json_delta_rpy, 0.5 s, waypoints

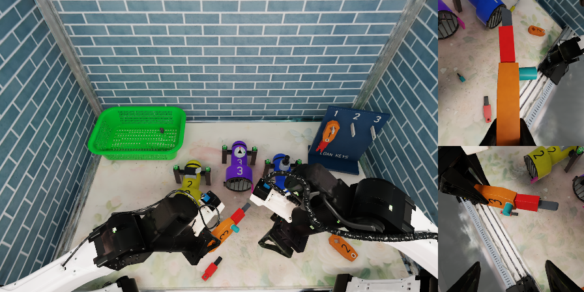R 107 -71 315, 12 53 -84, 84 -51 -20, 72. L 108 58 252, 20 -65 -73, -73 -60 33, 18. Camera -106 45 886, 63 0 -78, -1 -100 0

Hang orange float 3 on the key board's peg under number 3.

{"right": {"position": {"x": -20.0, "y": -67.3, "z": -51.0}, "rotation": {"roll": -12.0, "pitch": -22.2, "yaw": 19.2}}, "left": {"position": {"x": -21.7, "y": -69.9, "z": -16.2}, "rotation": {"roll": -1.2, "pitch": 25.4, "yaw": -16.6}, "grip": 0.00}}
